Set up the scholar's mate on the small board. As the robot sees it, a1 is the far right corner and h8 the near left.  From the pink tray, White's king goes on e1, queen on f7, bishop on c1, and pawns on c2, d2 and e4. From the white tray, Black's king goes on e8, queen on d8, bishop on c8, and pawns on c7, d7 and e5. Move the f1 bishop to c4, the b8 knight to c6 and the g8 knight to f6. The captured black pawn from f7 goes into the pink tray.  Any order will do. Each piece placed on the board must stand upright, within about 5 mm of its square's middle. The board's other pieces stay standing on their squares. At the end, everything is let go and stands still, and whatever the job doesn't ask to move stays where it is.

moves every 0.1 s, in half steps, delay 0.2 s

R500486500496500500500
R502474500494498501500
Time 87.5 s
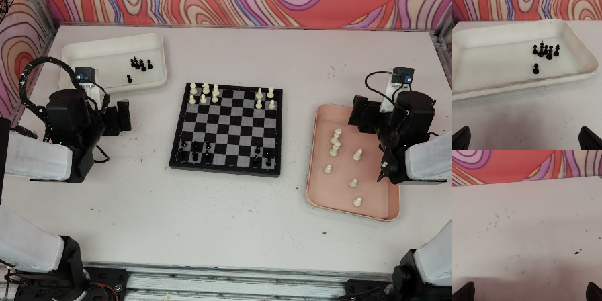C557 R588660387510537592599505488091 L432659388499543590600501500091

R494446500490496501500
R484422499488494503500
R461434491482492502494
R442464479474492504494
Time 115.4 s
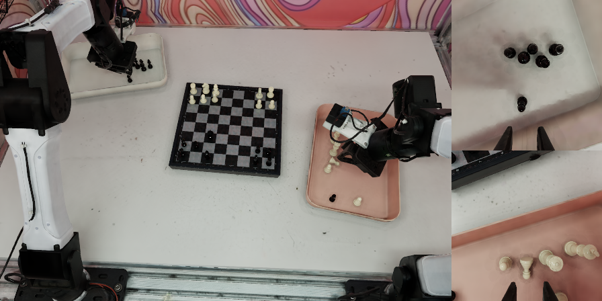C557 R564665354459585535553491584021 L438666418504597525598502478019

L501496514506498499500
L501498508
L502500504
hold
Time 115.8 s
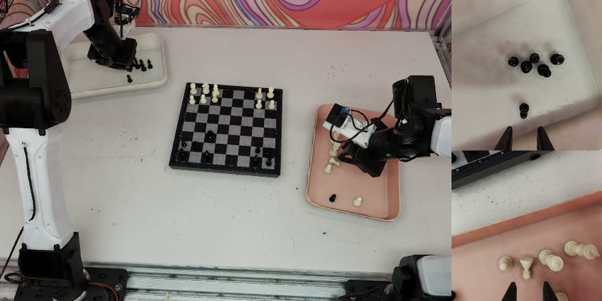C557 R564665354459585534553491584021 L438665420504596528598502479019

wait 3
R496504504 L500512500498502500500
R489510507 L498522502
R491520507496500500500 L498536502494502501500
R495526508496500500500 L498544500494502501500
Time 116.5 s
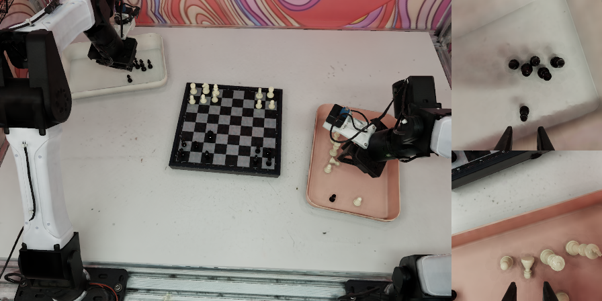C557 R564666354459585534553492584021 L438666421504596528598502479019

R495518508 L498532498
R497518508498500500500 L500518498
R497520508498500500500 L500510498
R497524508 L498510496498502502500
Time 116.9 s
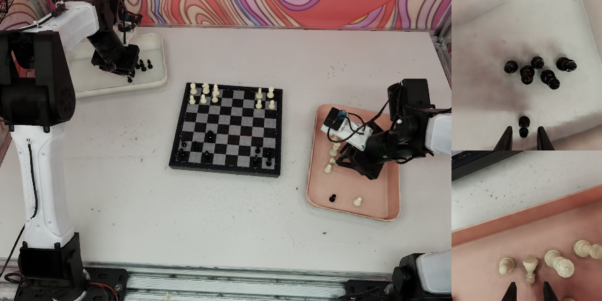C557 R564669354459586530553496584021 L438671421504597526598501479019

R497520508498500500500 L499514492
R497516508 L499516490494502501500
R497516508500500500500 L499514492
R497516508500498500500 L499512492
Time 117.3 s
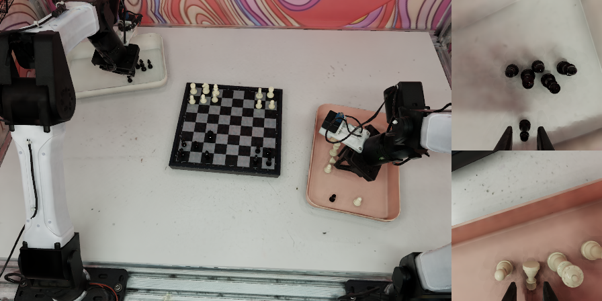C557 R564673354459587527553499584021 L438672422504596527598501479019

R498516506498498500500 L499506492
R498510506 L499502494
R498506506 L499500494
R498506506 L499500494
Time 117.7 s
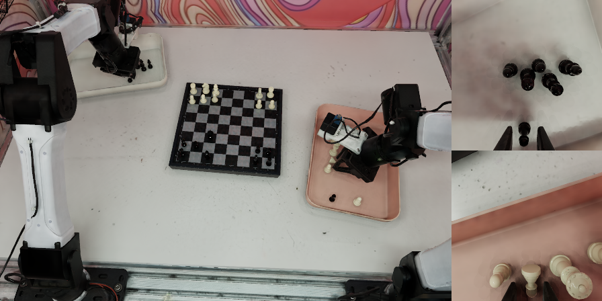C557 R564676354459588525553501585021 L438673422504597525598501479019

R498506504 L499500494
R498506504 L500500494
R498506504 L500500496
R500506504
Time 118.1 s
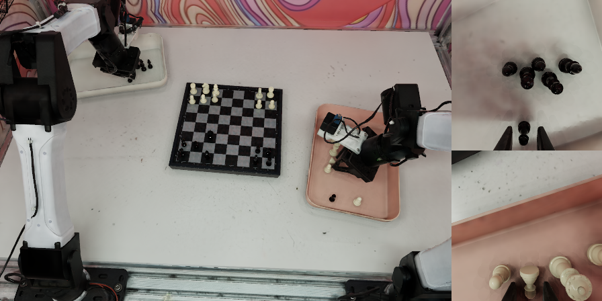C557 R563676354459587525553501585021 L438673421504597525598501479019

R502506502
R502504500
R502504498
R502506498
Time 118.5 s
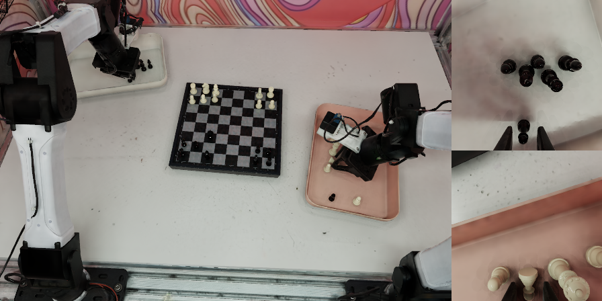C557 R563676355458587526553501585021 L438673421504597524598501478019

R502506498
R502506498
R502504498 L500498500500500500481
R502504498 L500500500500500500481
R502506498 L500498500500500500494
R502506498 L500498500502500500494
R502504498 L500486500504500500494
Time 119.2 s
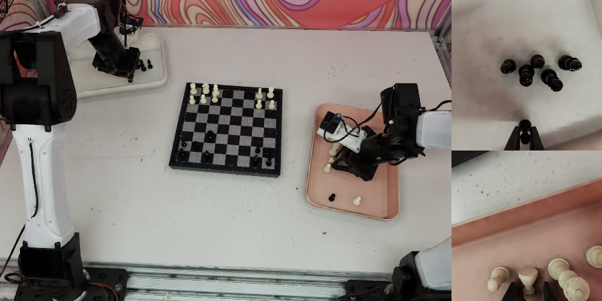C557 R563676355458587526553501585021 L438673421504597524598501478007

R502506498 L500474500
R502504498 L504452498508502499494
R502504498 L506432497512502499494
R502504498 L513406491514504497494
R502504498 L517390487516504497494
R502504498 L526392476512504497494
R502504498 L535404467508504497494
R502506498 L554428454502504496494
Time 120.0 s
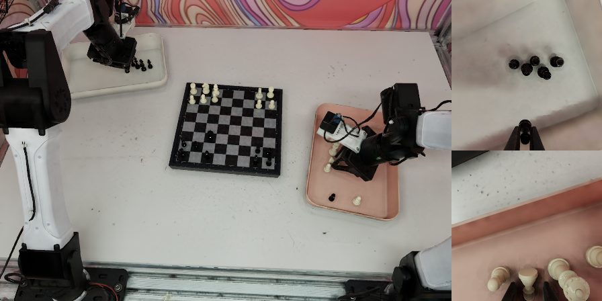C557 R563676355458587526553501585021 L438663420505595530598502478007

R502504498 L565444445
R502504498 L571466438500500494494
R502506498 L570480434
R502506498 L569484440502498494494
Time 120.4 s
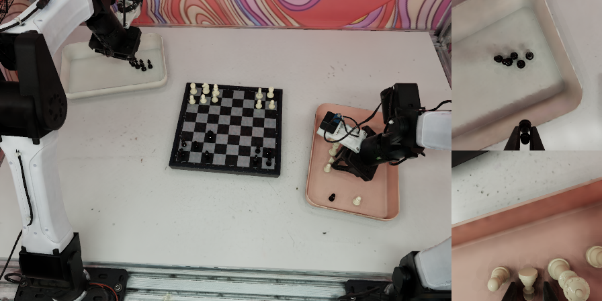C557 R563676355458587526553501585021 L445653415507595531597501474007

R502504498 L568482449506496495494
R502504498 L568478455510496495494
R502506498 L568478455510496495494
R502504498 L568478457510494495494
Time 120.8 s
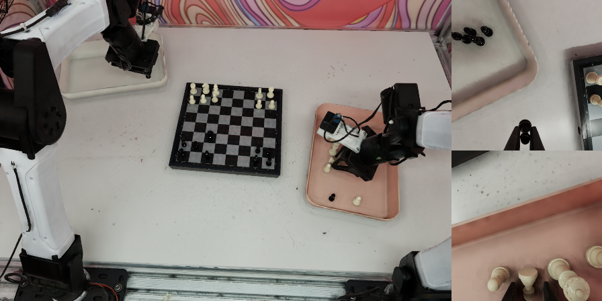C557 R563676355458587526553501585021 L457653403509596527596499472007

R504504498 L566480457510494495494
R502504498 L566482455508494495494
R502506498 L564484453508494495494
R502504498 L566484455508494495494
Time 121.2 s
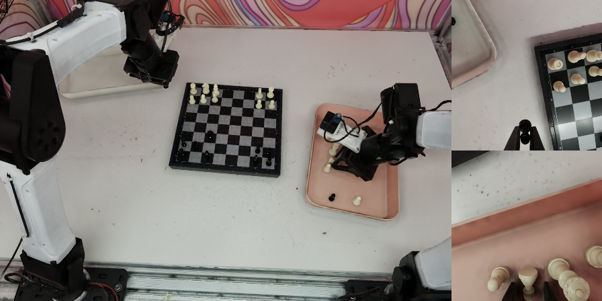C557 R563676355458587526553501585021 L468653395511596528596498470007

R502504498 L564484453508494495494
R502506498 L564484453509494493494
R502506498 L564484453509492493494
R502506498 L564486453509492493494
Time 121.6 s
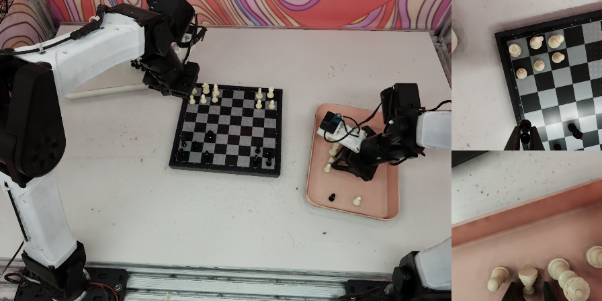C557 R563676355458587526553501585021 L479652386512595528595497469007

R502504498 L564486453508492495494
R502504498 L562490453508492495494
R502504498 L562492453506492495494
R502504498 L560498453506492495494
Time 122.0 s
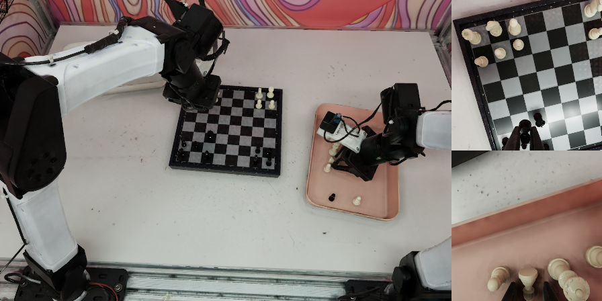C557 R563676355458587526553501585022 L490652378514595528595496468007

R502504498 L560502453506492495494
R502504498 L558514455504492496494
R502504498 L554524458502492498494
R502506498 L536522475502492500494
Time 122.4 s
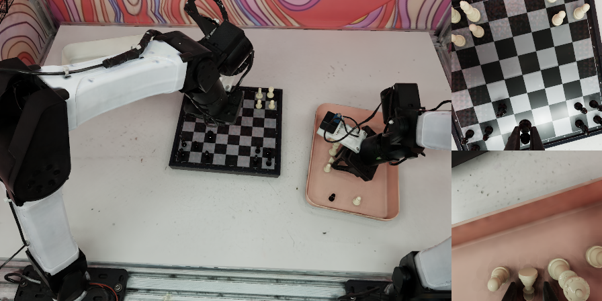C557 R563676355458587526553501585022 L501653369515595528594495467007

R504506498 L525538484500492504494
R502504498 L521546490498492506494
R502504498 L521546490497494508494
R502504498 L521538490500496506494
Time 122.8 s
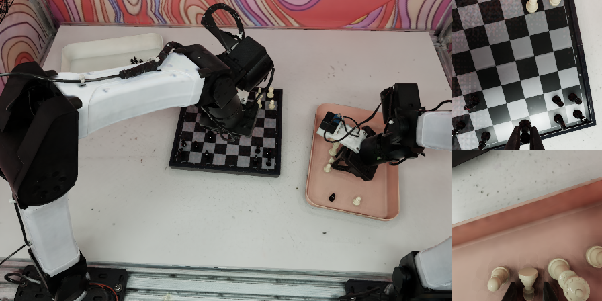C557 R563676355458587526553501585022 L507656363515595528594495467007

R502506498 L518528496502496504494
R502504498 L514518503502494502494
R502504498 L511518507502494502494
R502504498 L511520507
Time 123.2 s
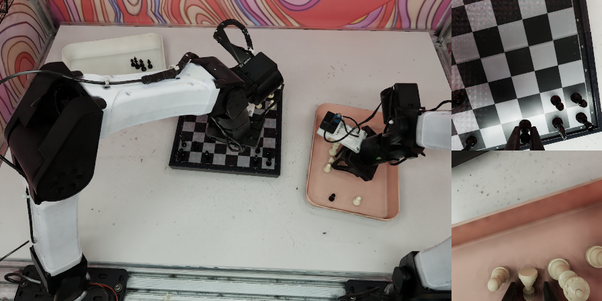C557 R563676355458587526553501585022 L509662361511596524594498467007

R504504498 L510520505502496502494
R502506498 L510520503
R502506498 L510518503502498502494
R502506498 L510512503
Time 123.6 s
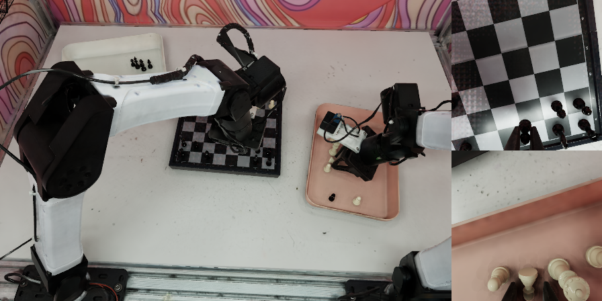C557 R563676355458587526553501585022 L510665361510597523595498468007

R504504498 L508508503
R502504498 L508504503
R502506498 L508502503
R502504498 L508502503
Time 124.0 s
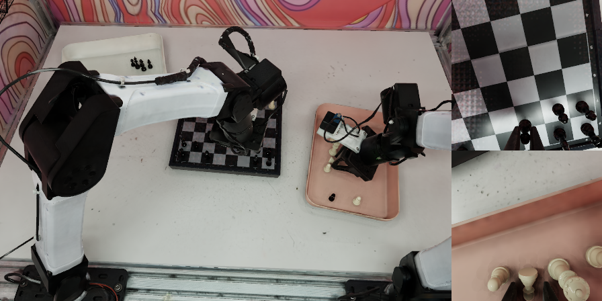C557 R563676355458587526553501585022 L510666361509597523595499468007

R502504498 L508502503
R502504498 L506502502
R502506498 L504502502
R502506498
R504504498
R502504498
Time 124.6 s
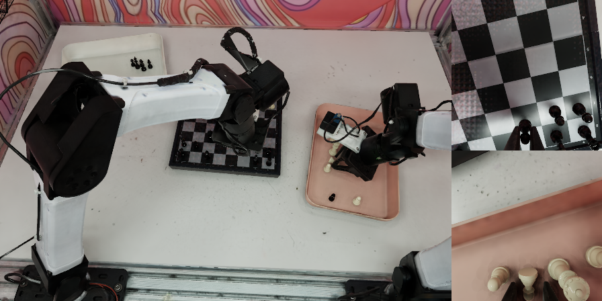C557 R563676355458587526553501585022 L511667361509597524595499469007

R502504498
R502504498
R502504498 L502506500
R502506498 L504512500500500502494
R502504498 L504514500
R502504498 L502514500
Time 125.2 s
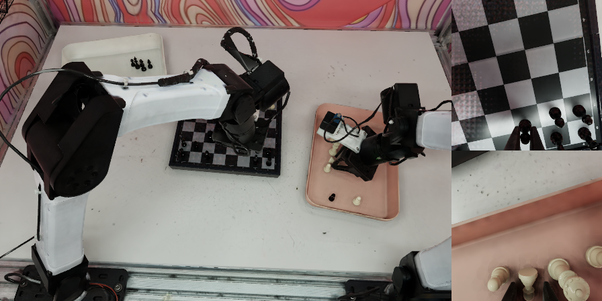C557 R563676355458587526553501585022 L511667362508597524595499469007

R502504498 L500508500
R502504498
R502504498 L496504500
R502506498 L496504498
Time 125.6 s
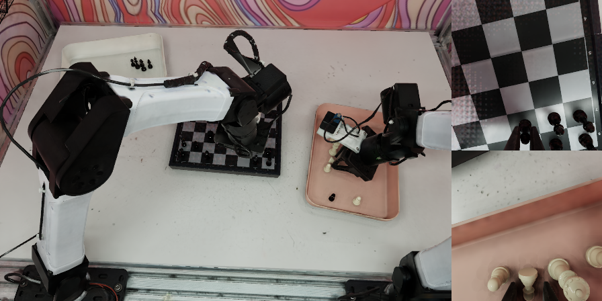C557 R563676355458587526553501585022 L512669362508597525595500469007

R502504498 L496504498
R504506498 L494504498
R502506498 L494504498
R502504498 L494504498
R502506498 L494504498
R502504498 L494504498
R502506498 L496502498
R502504498
R502504498
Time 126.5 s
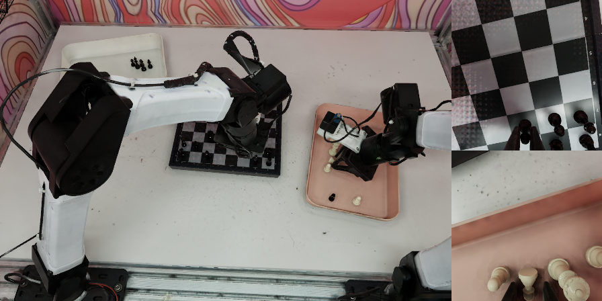C557 R563676355458587526553501585022 L512669362508597525595500469007

R502506498500500496484 L498502498498500502514
R502506498500500496484 L498502498498500502511
R504506498498500496493 L498500498498500502508
R504504496
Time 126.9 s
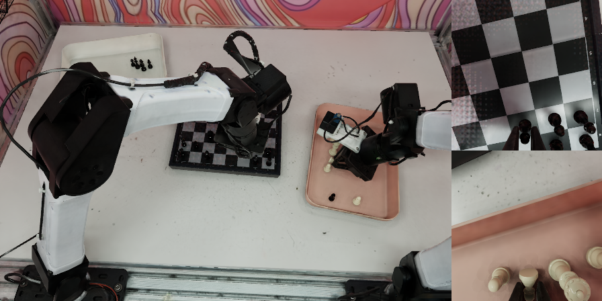C557 R563676355457587526553501585010 L512669362508597525595500469013

R502496496500502496500 L498488500500500500500
R500488496504504496500 L500478500502500496500
R500476496506512497500 L502458502505500492500
R500464496510522499500 L502440502509500489500
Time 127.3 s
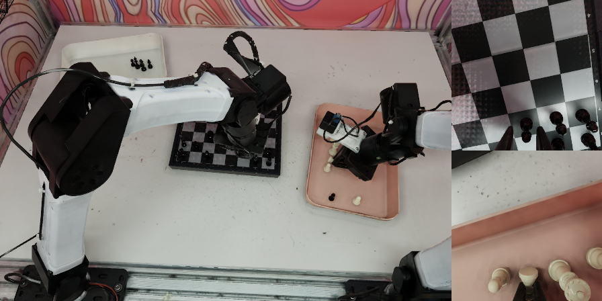C557 R563676355458587526553500585008 L511669361507597524595501469018

R496448496512534503500 L499418510511500487500
R490432503515542507500 L494400520513498485500
R480424504513548511500 L484416543511500489500
R474424504509554515500 L480436567511500491500
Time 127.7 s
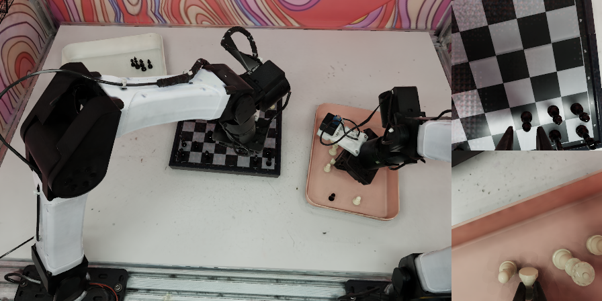C557 R563673353464588532560496580008 L511665361509596526595499469018

R464436495505558516500 L473454584511502493500
R459448487501560518500 L473468584510504495500
R455464480499562518500 L479478581508508497500
R455472480499564518500 L483486581506510497500
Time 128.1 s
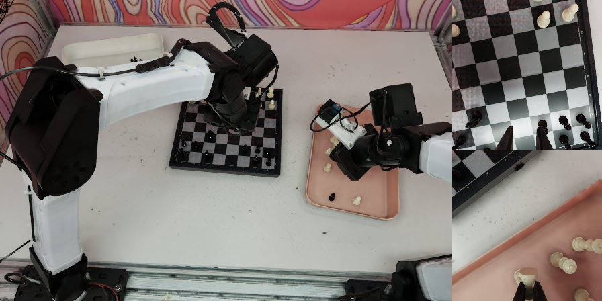C557 R557664353469585544575494565008 L507657371511595530596498472018

R457478480499568518500 L485490583506510497500
R457478484501570518500 L483488583506510497500
R459476487502570518500 L485488583506510497500
R459476489502570518500 L487488583506510497500
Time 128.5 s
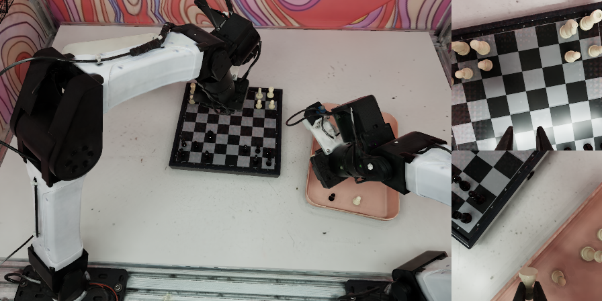C557 R548663347477585547589498546008 L501657383510594533596499472018

R458476493502572518500 L485496581504510496500
R454470496504572520500 L481502579504508498500
R454470496504572520500 L487514565500508498500
R456474492504572518500 L492522551498508500500
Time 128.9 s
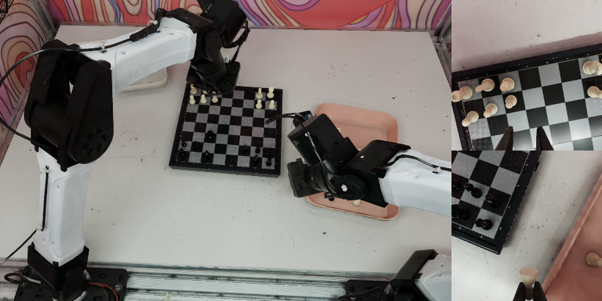C557 R539664342488586550598501522008 L497658396510593535596500472018

R457480488503570516500 L500514530498510500500
R459484487503570514500 L505502514500508498500
R461488485501568512500 L509488509502508496500
R463492483501568510500 L509482511502506494500
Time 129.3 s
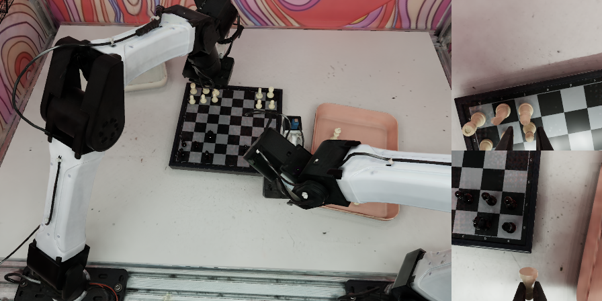C557 R529664339499586551600505494008 L494663403508594533596502471018

R467500481501568508500 L509482511502506494500
R474506480500566504500 L511482511502504494500
R491500487502550502500 L507488509502504494500
R501502490500546500500 L502496504
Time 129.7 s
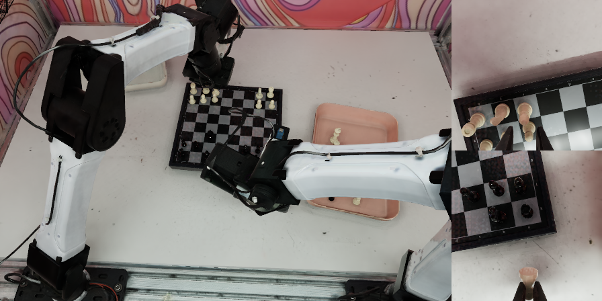C557 R520667336511587548594507466008 L495662403509594533595501469018

R505502492500542498500
R499506492498538496500
R501500492500528496500
R507498491500520496500
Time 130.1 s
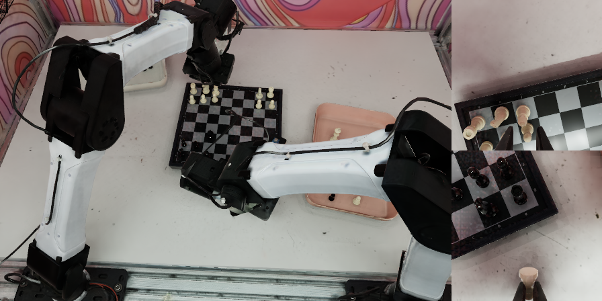C557 R517671335520588543585507447008 L495661404511594533595500468018

R509494493500514496500
R508498495498512496500
R506500495499510494500
R504500494499510494500
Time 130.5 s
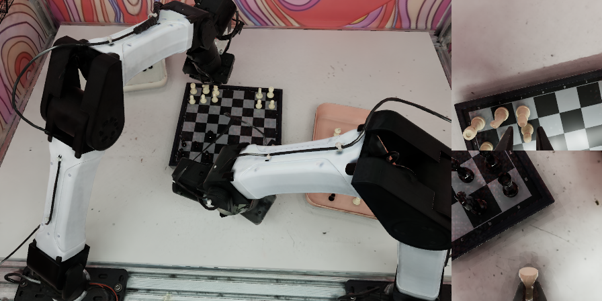C557 R516674334525587541580505440008 L495661404512594533595500467018

R504500494497510494500
R504494494498508496500
R506488495498506498500
R508488495
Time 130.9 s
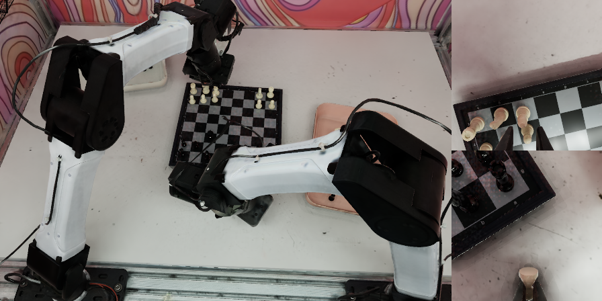C557 R516676334529587540578503437008 L495661404512594533595500467018

R506488495
R506488495
R508488495
R506488495
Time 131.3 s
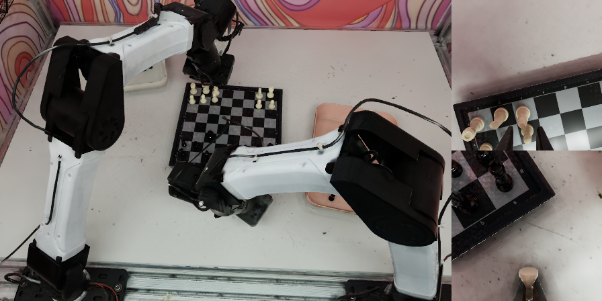C557 R516676334529587540577503437008 L495661404512594533595500467018

R504488496
R502490496
R500492498
R500494500
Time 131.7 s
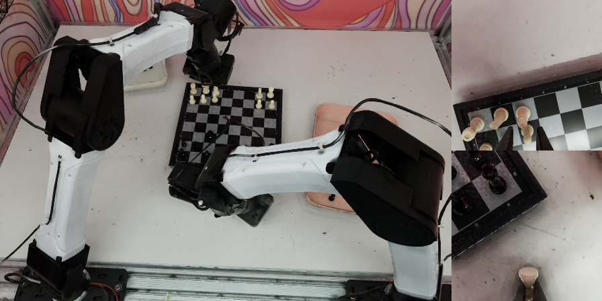C557 R517676334531587539576501436008 L495661404512594533595500467018

R498494500
R496494502
R496494502
R498494502
R498494502
R498496502
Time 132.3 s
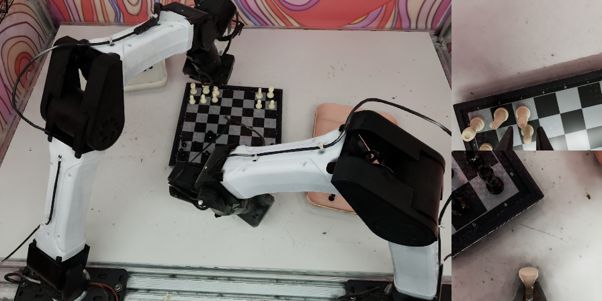C557 R517675333531587538576501435008 L495661404512594533595500467017

hold
hold
hold
R500506498500498498500 L498506504
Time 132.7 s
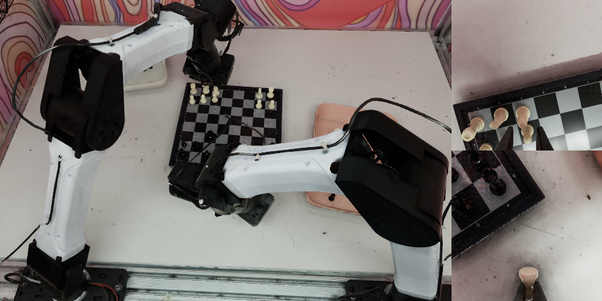C557 R517675333530587538576502435008 L495661404512594533595500467017

R500510494498498496500 L496512506498498502500
R500510494 L498512506
R502512496 L498516506
R502514496 L498522506
R504516498 L498528506498500502500
R504516498 L498528506
R504516498 L496532504496500504500
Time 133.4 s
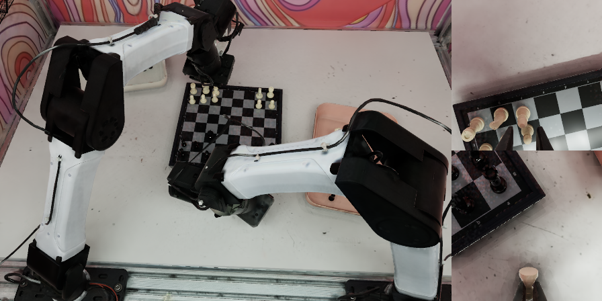C557 R516675333530587539577502436008 L495662404512594533595500467017

R504516496 L496534504494500503500
R504516498 L496534504494500503500
R504516498 L496534504496500504500
R504516496 L498530504
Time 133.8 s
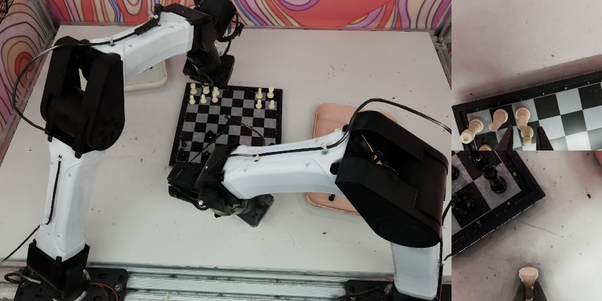C557 R516675333530587539577502436008 L496662404512594533595500467017

R504512496 L498526504
R504508498 L496526504
L496526504
L496524504
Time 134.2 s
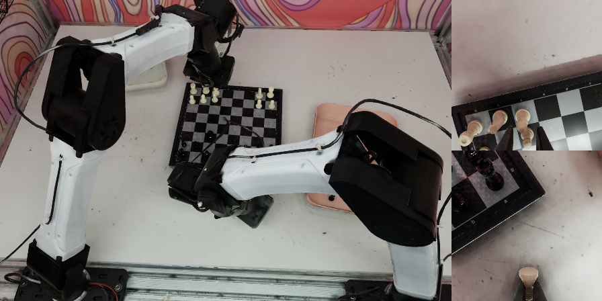C557 R517676333531587538577501436008 L496663404512594533595500467017

L496518502
L498506504
L500498502
hold
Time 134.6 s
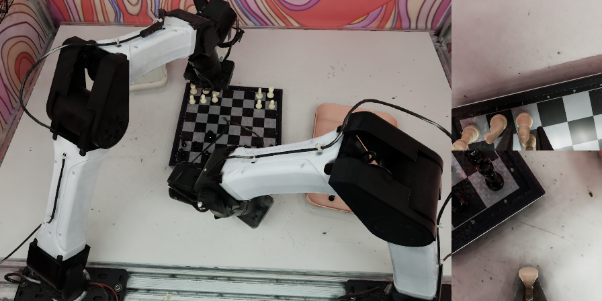C557 R517676333531587538577501436008 L495667404510595531595500468017

hold
hold
L500498500500500500488
L500498500500500500488
L500498500500500500495
